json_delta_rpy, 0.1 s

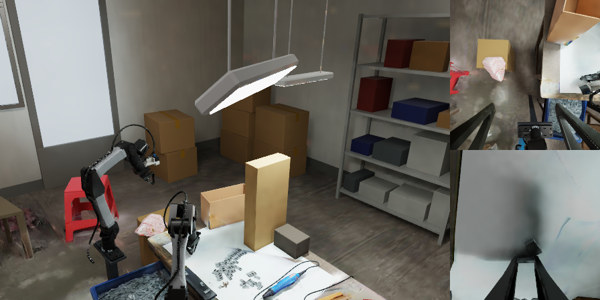R 302 5 15, 10 4 -99, 90 42 11, 27. L 276 354 296, 46 0 -89, -2 -100 -1, 93. Camera -526 -1172 1089, 62 70 -35, 75 -67 0

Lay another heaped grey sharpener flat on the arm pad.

{"right": {"position": {"x": 0.5, "y": 0.5, "z": 11.5}, "rotation": {"roll": 0.1, "pitch": -0.1, "yaw": 0.0}, "grip": 0.25}}
